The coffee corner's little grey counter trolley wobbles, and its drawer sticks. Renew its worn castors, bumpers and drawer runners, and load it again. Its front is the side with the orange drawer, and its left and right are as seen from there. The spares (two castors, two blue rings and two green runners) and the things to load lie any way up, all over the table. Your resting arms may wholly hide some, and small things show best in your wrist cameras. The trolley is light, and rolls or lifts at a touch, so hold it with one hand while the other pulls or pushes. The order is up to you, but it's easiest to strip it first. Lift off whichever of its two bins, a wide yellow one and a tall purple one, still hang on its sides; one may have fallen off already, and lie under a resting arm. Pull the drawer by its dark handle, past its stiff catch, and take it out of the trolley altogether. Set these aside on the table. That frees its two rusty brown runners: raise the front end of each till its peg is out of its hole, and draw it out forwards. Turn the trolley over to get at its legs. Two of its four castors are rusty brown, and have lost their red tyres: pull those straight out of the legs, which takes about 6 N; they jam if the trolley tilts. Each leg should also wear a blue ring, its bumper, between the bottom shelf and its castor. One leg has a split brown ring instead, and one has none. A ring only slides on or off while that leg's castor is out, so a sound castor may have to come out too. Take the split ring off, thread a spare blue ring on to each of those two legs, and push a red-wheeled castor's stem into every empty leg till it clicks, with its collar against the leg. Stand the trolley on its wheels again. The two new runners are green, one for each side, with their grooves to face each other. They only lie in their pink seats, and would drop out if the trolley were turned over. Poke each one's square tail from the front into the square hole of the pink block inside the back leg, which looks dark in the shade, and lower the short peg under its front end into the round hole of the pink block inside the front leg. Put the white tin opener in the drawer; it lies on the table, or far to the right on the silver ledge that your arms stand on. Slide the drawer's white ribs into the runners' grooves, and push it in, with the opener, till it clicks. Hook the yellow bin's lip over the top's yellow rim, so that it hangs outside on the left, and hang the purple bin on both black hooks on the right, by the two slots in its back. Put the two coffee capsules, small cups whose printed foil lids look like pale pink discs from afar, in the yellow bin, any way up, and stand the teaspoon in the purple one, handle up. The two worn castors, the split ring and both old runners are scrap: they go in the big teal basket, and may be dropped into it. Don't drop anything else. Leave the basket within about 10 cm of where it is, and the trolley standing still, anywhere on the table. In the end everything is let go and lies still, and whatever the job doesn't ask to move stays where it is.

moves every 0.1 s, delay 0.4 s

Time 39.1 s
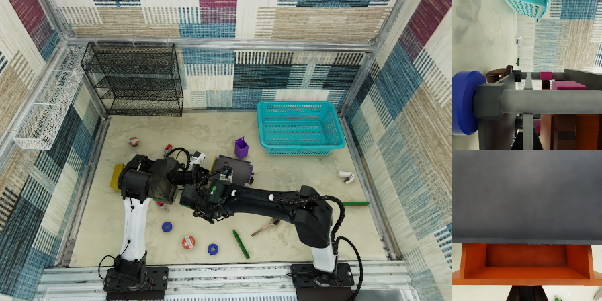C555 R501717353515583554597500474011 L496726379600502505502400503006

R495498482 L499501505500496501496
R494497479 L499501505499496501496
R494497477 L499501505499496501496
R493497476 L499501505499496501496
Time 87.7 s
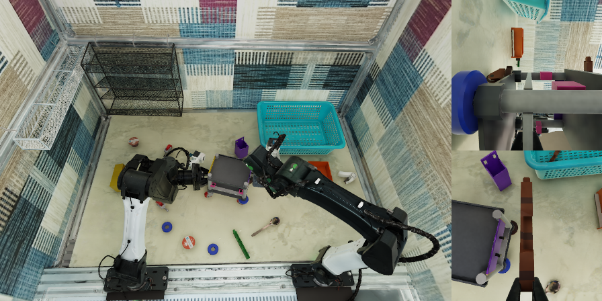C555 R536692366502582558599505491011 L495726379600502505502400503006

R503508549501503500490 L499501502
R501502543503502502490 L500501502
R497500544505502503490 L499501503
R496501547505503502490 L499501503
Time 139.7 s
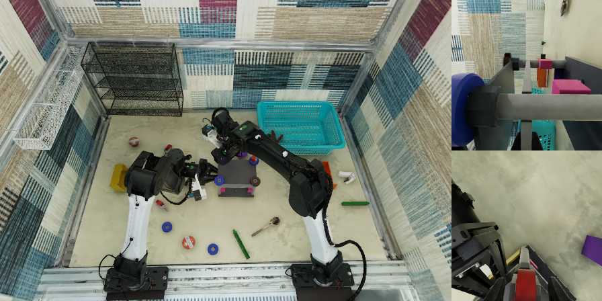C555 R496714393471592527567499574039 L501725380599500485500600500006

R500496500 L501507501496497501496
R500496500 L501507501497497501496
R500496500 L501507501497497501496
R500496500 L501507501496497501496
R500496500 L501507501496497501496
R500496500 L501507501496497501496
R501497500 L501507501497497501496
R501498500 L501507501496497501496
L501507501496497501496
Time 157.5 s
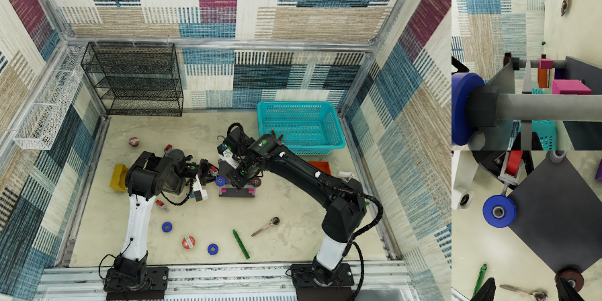C555 R516704364483597518571499571055 L502724380599500485501600501006

R505488516510500509500 L499507501496497501496
R502486519511501510500 L499507501496498501496
R499484520512500510500 L499507501496498501496
R496484520512500510500 L499507501496498501496
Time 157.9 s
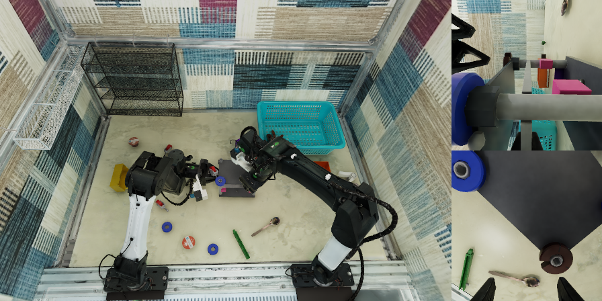C555 R526708362487598514572500570055 L502724380599499486501600501006

R495484521512500510500 L499507501496498501496
R494484521512500509500 L499507501496498501496
R495484521512501509500 L499507501496498501496
R495484521513501509500 L499507501496498501496
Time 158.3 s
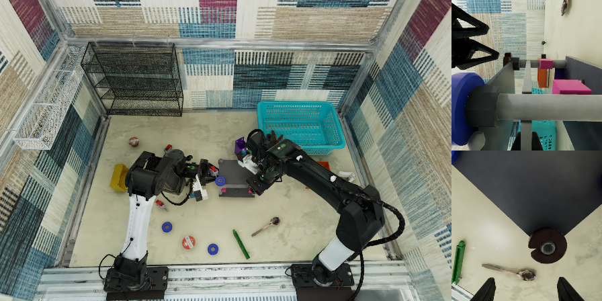C555 R531710361487598512572501569055 L502724380599499486501600501006

R493483520513501509500 L499507501496498501496
R490482521513500510500 L499507501496498501496
R488481522513500510500 L499507501496498501496
R488481522513500510500 L499507501496498501496
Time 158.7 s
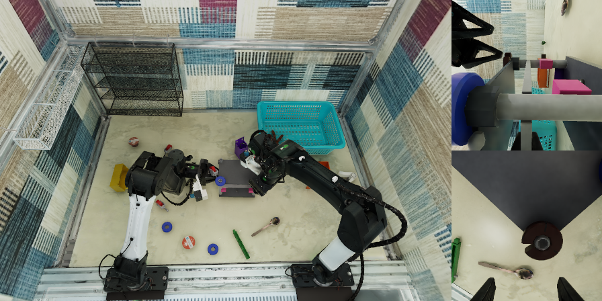C555 R533711361488599512573501569055 L502724380599499486501600501006

R488481522513500509500 L499507501496498501496
R488481522513501509500 L499507501496498501496
R489482520511501508500 L499507501496498501496
R490487517509501507500 L499507501496498501496
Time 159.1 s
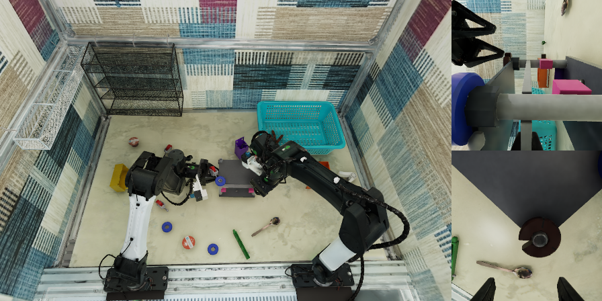C555 R534712361487598512572501569055 L502724380599499486501600501006

R491491514507500505500 L499507501496498501496
R492494511505500504500 L499507501496498501496
R495495507503500502500 L499507501496498501496
R497496504 L499507501496498501496
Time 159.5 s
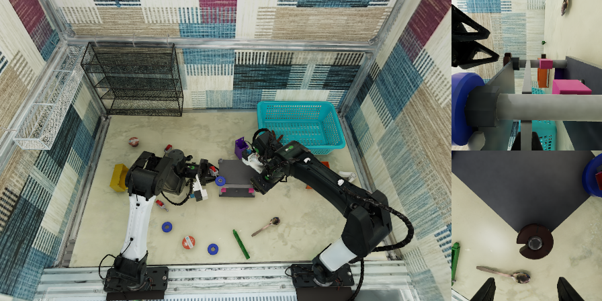C555 R533708364483597518573500568055 L502724380599499486501600501006

R499497502 L499507501496498501496
R499498501 L499507501496498501496
L499507501496498501496
L499507501496498501496
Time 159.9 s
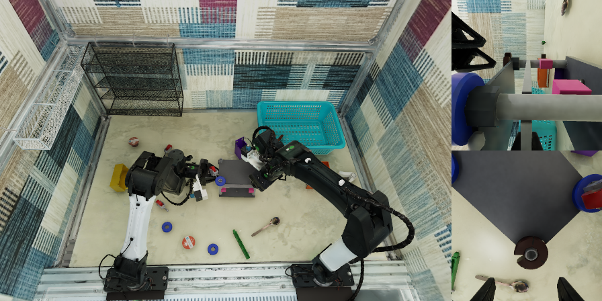C555 R531708366480596522573499569055 L502724380599499486501600501006

L499507501496498501496
L499507501496498501496
L499507501496498501496
L499507500496498501496
R499508503500499500500 L499507501496498501496
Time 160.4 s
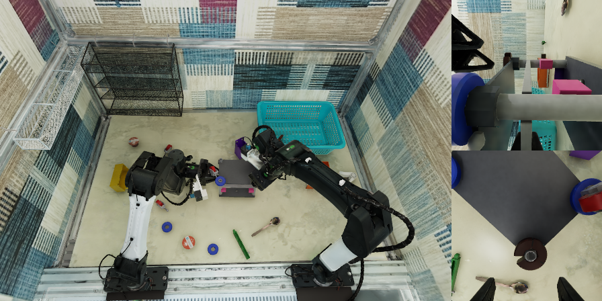C555 R531707366480595523573499568055 L502724380599499486501600501006

R498514507 L499507501496498501496
R496518509501498501500 L499507501496498501496
R497522508 L499507501496498501496
R499524504 L499507501496498501496
R499524503497499499500 L499507501496498501496
R499522502 L499507501496498501496
R499523502 L499507501496498501496
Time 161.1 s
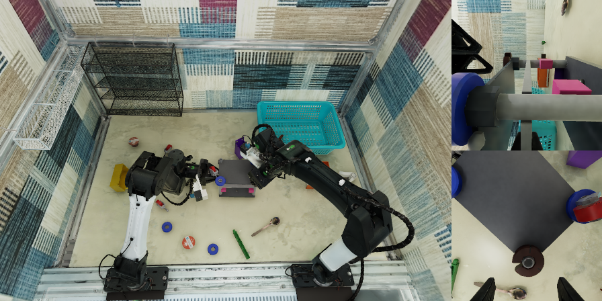C555 R530707369477594526572498569055 L502724380599499486501600500006

R499524501497499499500 L499507501496498501496
R500524500497499499500 L499507500496498501496
R500521499497499499500 L499507501496498501496
R501518499497499498500 L499507501496498501496
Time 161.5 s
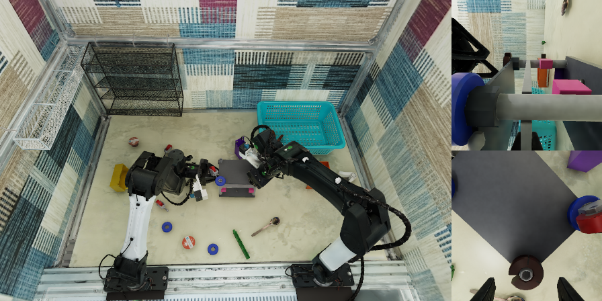C555 R529710370477594526572499569055 L502724380599499486501600500006

R501516498497500498500 L499507500496498501496
R502516497497500498500 L499507501496498501496
R502515497497500498500 L499507501496498501496
R502515497497500498500 L499507500496498501496
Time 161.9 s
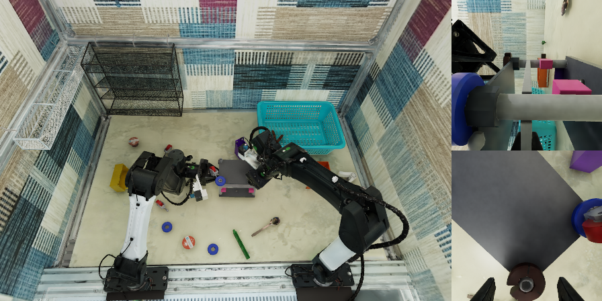C555 R528712371476594526572499570055 L502724380599499486501600500006

R502513497497500498500 L499507500496498501496
R502509498 L499507500497498501496
R501503499 L499507501497498501496
L499507500497498501496
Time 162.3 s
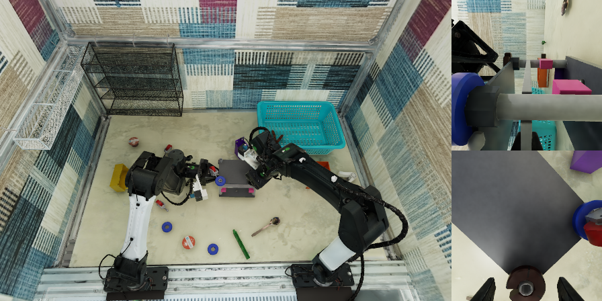C555 R528714371477594525572499570055 L502724380599499486501600500006

L499507500496498501496
L499507501496498501496
L499507500496498501496
L499507500496498501496
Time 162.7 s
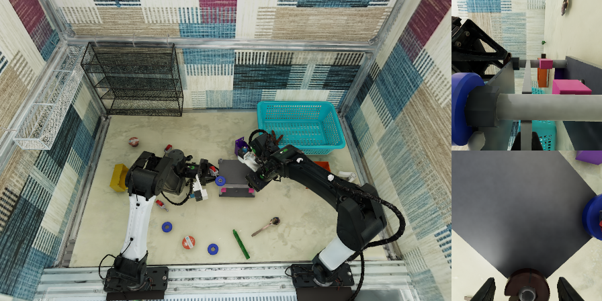C555 R528716370478595524572499570055 L502724380599499486501600500006

R500499500500500500494 L499507500497498501496
R500499500500500500494 L499507500497498501496
R500499500500500500488 L499507501496498501496
R500500500500500500488 L499507500496498501496
R500499500500500500488 L499507500497498501496
R500500500500500500488 L499507500496498501496
R500500500500500500488 L499507500496498501496
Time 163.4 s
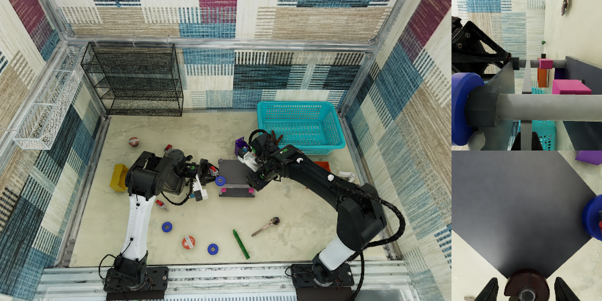C555 R528716370478595524572499570046 L502724380599499486501600500006

R500500500500500500488 L499507500497498501496
R500500500500500500494 L499507500497498501496
R500500500500500500494 L499507500497498501496
R500499500500500500494 L499507500496498501496
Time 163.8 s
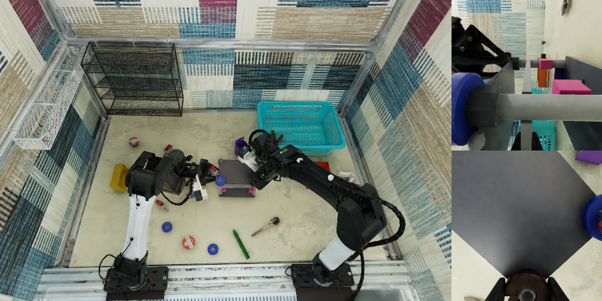C555 R529716370478595524572499570037 L502724380599499486501600500006

R500500500500500500504 L499507500497498501496
L499507500496498501496
L499507500496498501496
L499507500496498501496
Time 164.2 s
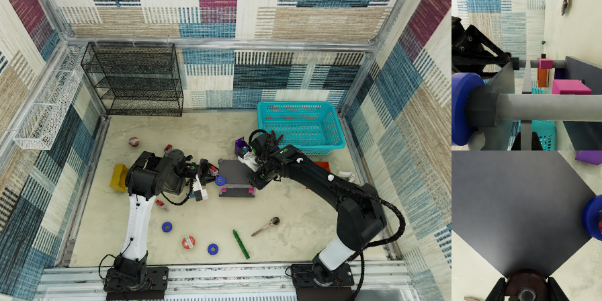C555 R529716370478595524572499570037 L502724380599499486501600500006

L499507500497498501496
L499507500497498501496
L499507501497498501496
L499507501497498501496
L499507500496498501496
L499507500496498501496
L499507501497498501496
L499507500497498501496
R500496500 L499507500497498501496
R500492500 L499507501497498501496
R500488499 L499507500497498501496
R500484499 L499507500497498501496
R501477500 L499507500497498501496
R501471500 L499507500496498501496
R505459509501500501500 L499507500496498501496
R510451517502499502500 L499507500497498501496
R515457527502499502500 L499507500497498501496
R517471529501499502500 L499507500497498501496
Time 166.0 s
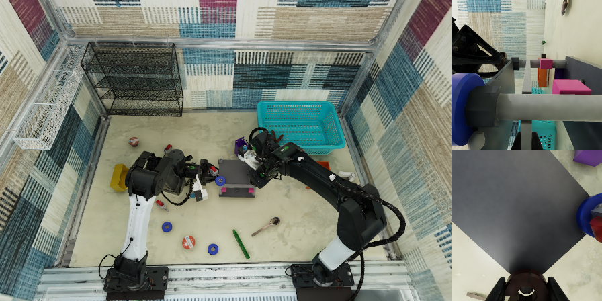C555 R528712371478595523572499570037 L502724380599499486501600500006

R517485528499498501500 L499507500496498501496
R511493517498497500500 L499507500497498501496
R509496521500496501500 L499507500497498501496
R510497526502496503500 L499507500497498501496
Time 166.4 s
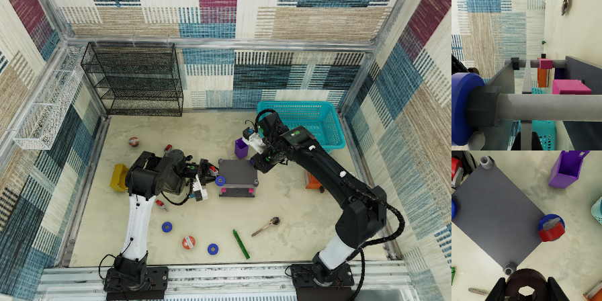C555 R532696381475592530573498568037 L502724380599499486501600500006

R512498535503497504500 L499507500497498501496
R510498530503498504500 L499507500497498501496
R507498532504497504500 L499506501497498501496
R506497534506496505500 L499507500497498501496
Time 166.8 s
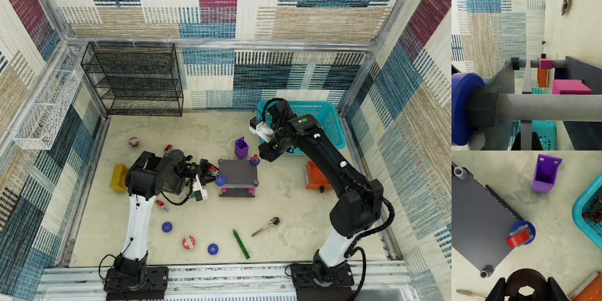C555 R537696388474592528573500569037 L502724380599499486501600500006

R508497542507496505500 L499507500497498501496
R508498534506497504500 L499507500497498501496
R508499535506497505500 L499507500497498501496
R507499536506497505500 L499507500497498501496
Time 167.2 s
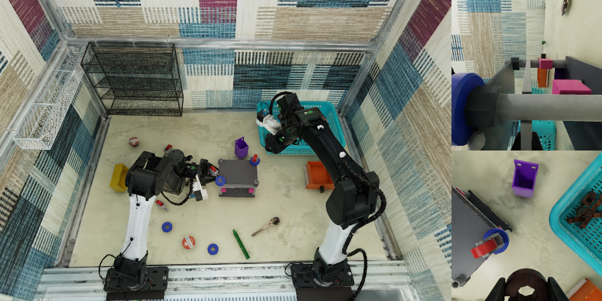C555 R542698398472591529573501568037 L502724380599499486501600500006

R508499544507497506500 L499507500497498501496
R507499536506498505500 L499507500497498501496
R507506533506498504500 L499507500497498501496
R506510531505497505500 L499507500497498501496
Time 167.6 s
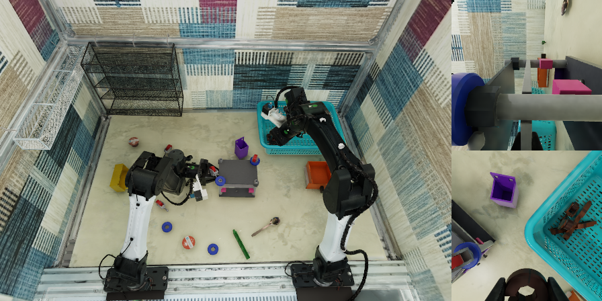C555 R547699408469590532573501569037 L502724380599499486501600500006

R506512536506497505500 L499507500497498501496
R505510532506498504500 L499507500497498501496
R503511525506498504500 L499507500496498501496
R499509519506498503500 L499507500497498501496
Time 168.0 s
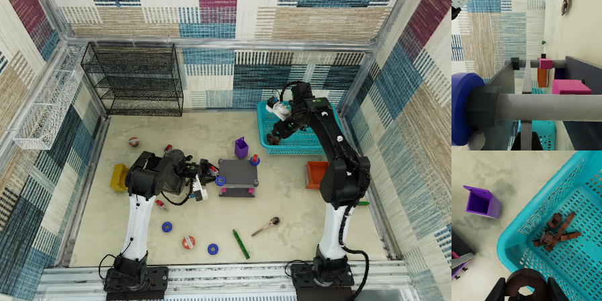C555 R551703418466588534573502568037 L502724380599499486501600500006

R497509517506497503500 L499507500497498501496
R499514514503498503500 L499507500497498501496
R500518511501498503500 L499507500497498501496
R500517509 L499507500497498501496
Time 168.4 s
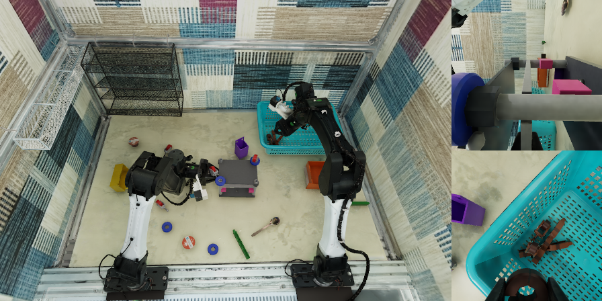C555 R554708426464586537573501568037 L502724380599499486501600500006

R499515508 L499507500497498501496
R498512507 L499507500497498501496
R498512507 L499507500497498501496
R499513507 L499507500497498501496
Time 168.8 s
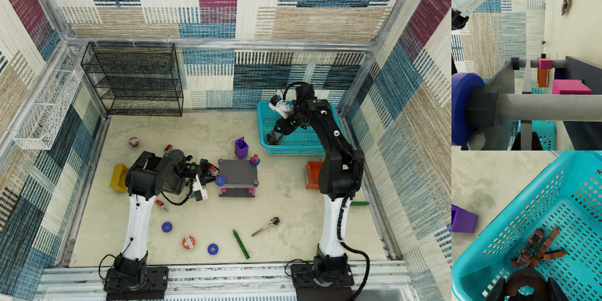C555 R555711429463584539572501569037 L502725380599499486501600500006

R499511505 L499507500497498501496
R498509504 L499506500497498501496
R497505503 L499507500497498501496
R497505502501499502516 L499507500497498501496
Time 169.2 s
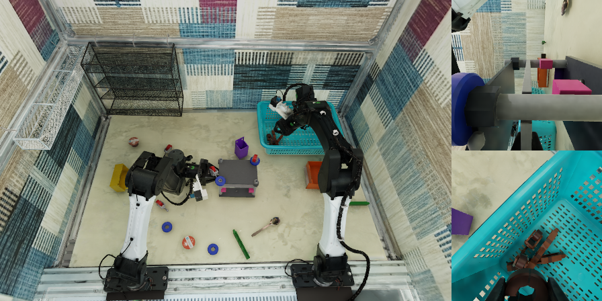C555 R555714430462584539572500569037 L502725380599499486501600500006

R497505502501499502516 L499507500497498501496
R497505501501499502511 L499507500497498501496
R498502501 L499507500497498501496
R499500502 L499507500497498501496
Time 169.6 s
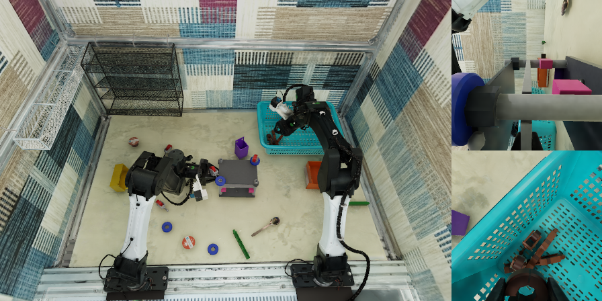C555 R555715431462584539572500569041 L502725380599499486501600500006

L499507500497498501496
L499507500497498501496
L499507500497498501496
L499507500497498501496
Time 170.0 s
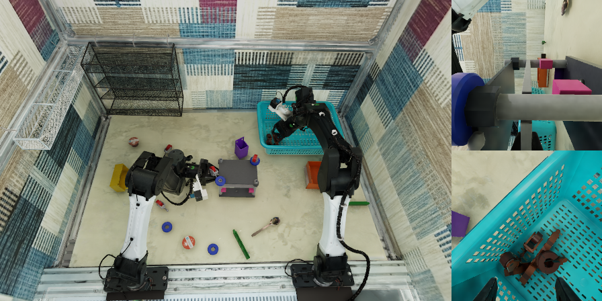C555 R555716431460583539572501570052 L502725380599499486501600500006

L499507500497498501496
L499507500497498501496
L499507500497498501496
L499506500497498501496
L499507500497498501496
L499507500497498501496
L499507500496498501496
L499507500497498501496
L499507500497498501496
L499506500497498501496
R489494491497501499494 L499507500497498501496
R478488482495502499494 L499507500497498501496
R470482475493504499488 L499507500497498501496
R471479476494504499488 L499507500497498501496
R471472473495505499488 L499507500497498501496
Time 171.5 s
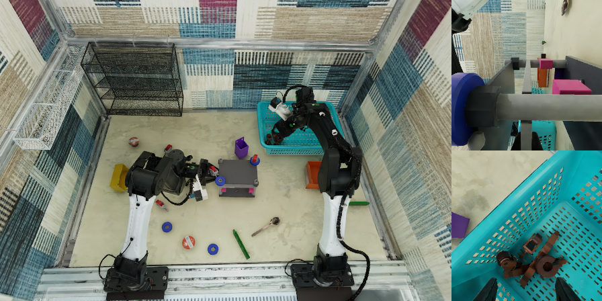C555 R555716431460583540571501570050 L502725380599499486501600500006

R475465472495507499492 L499507500497498501496
R474460470495509498500 L499507500497498501496
R478464476497507498500 L499507500497498501496
R476465476497507498500 L499507500497498501496
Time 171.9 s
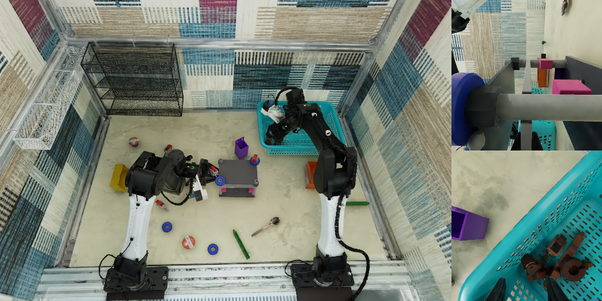C555 R545717425460586531571508570033 L502725380599499486501600500006

R476467474497508498500 L499507500497498501496
R473466470496509498500 L499507500497498501496
R478466476499507499500 L499507500497498501496
R477466476499508499500 L499507500497498501496
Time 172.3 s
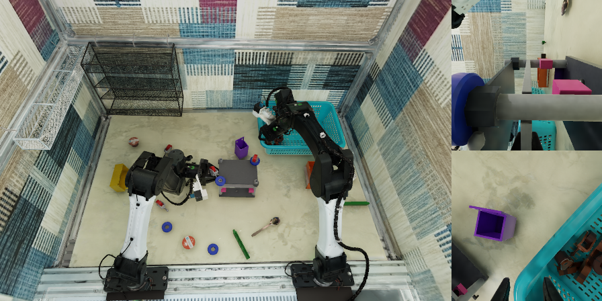C555 R537713418462589526574512566030 L502725380599499486501600500006

R477468475498509499500 L499507500497498501496
R473469472497509499500 L499507500497498501496
R477470476498507499500 L499507500497498501496
R477472474498507499500 L499507500497498501496
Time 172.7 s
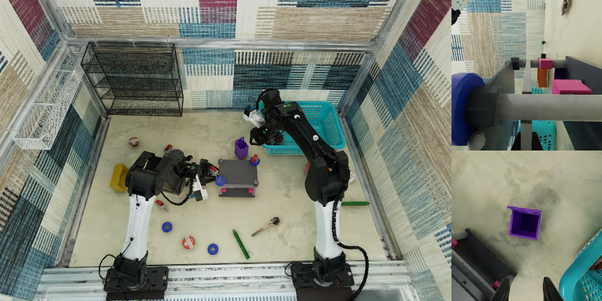C555 R528711410464591521576516563030 L502725380599499486501600500006

R478475474497509499500 L499507500497498501496
R474478470496509499500 L499507500497498501496
R478478475498507499500 L499507500497498501496
R477481475497507499500 L499507500497498501496
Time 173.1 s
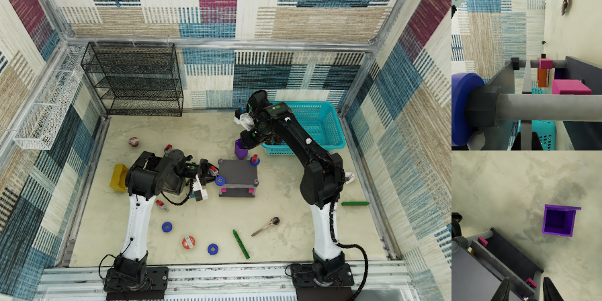C555 R518708403465592516579519558030 L502725380599499486501600500006

R477486476496508499500 L499507500497498501496
R475489474496509498500 L499507500497498501496
R478493477496507498500 L499507500497498501496
R481498480496507498500 L499507500497498501496
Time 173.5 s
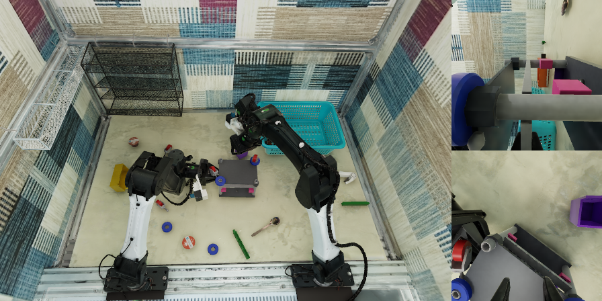C555 R510707394467594512581522554030 L502725380599499486501600500006

R485501485496507497500 L499507500497498501496
R487503487497507497500 L499507500497498501496
R487502488497505497500 L499507500497498501496
R489500489498504498500 L499507500497498501496
